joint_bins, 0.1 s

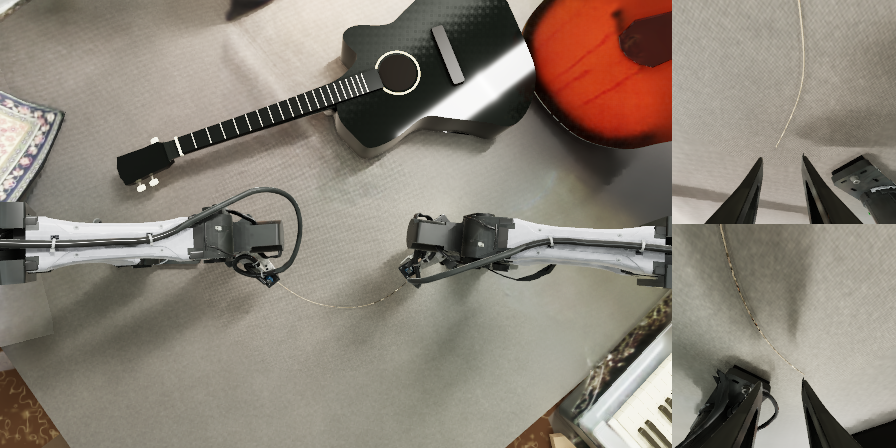R joints 83 65 36 -62 0 -43, 18 -254 56, 0 -1 -100, 80 60 -1, 37. L joints -86 83 49 -56 0 55, 19 178 58, 0 0 -100, -64 76 0, 37. Camera -3 9 825, 8 -4 -100, 1 -100 4

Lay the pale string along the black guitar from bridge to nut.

122 130 125 133 128 111 102 128 130 126 132 128 129 101
